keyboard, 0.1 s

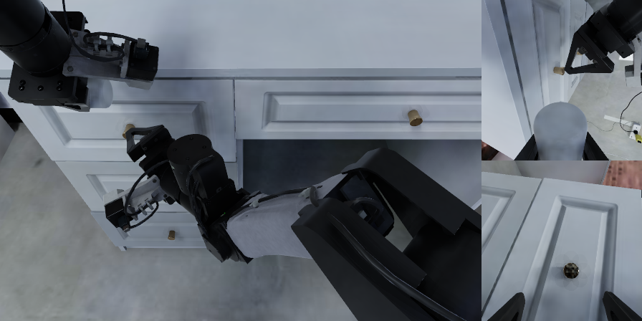R -168 454 364, -69 21 69, -24 -97 6, 80. L -206 295 337, -2 92 39, -1 39 -92, 40. Camera 321, 0 80 60, 100 0 0

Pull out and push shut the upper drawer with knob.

L> x40
